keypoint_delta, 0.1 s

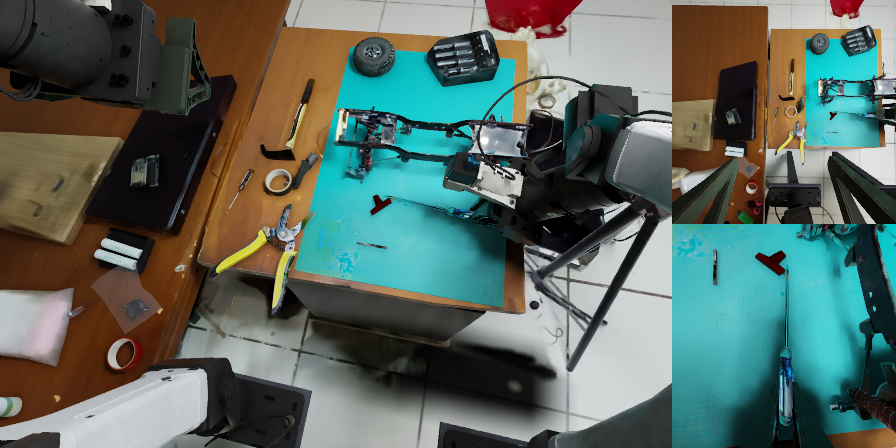R 154 544 236, -50 85 18, 31 -2 95, 14. L -191 258 255, 8 89 45, 98 1 -19, 92. Camera 559, -9 92 39, 99 10 0

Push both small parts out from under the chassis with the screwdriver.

R489507497487490498475492473 L500500500
